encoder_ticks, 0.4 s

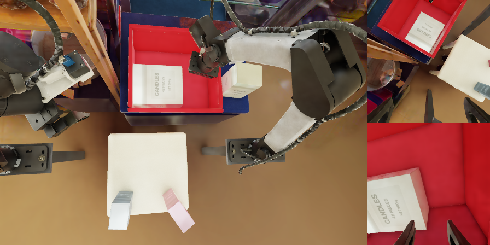R joints 32 113 59 -29 0 44, 293 -186 575, 11 6 -99, -20 -98 -8, 42. L joints -60 60 60 -60 0 0, 128 151 812, 25 -42 -87, -87 -50 0, 93. Camera 10 -2 1257, 14 -18 -97, -3 -98 18
2417,3336,2720,1723,2053,2547,42,1367,2734,2726,1368,2049,2052,93

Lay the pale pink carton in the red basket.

2350,3432,2882,1614,2355,2815,92,1367,2734,2726,1368,2049,2052,93
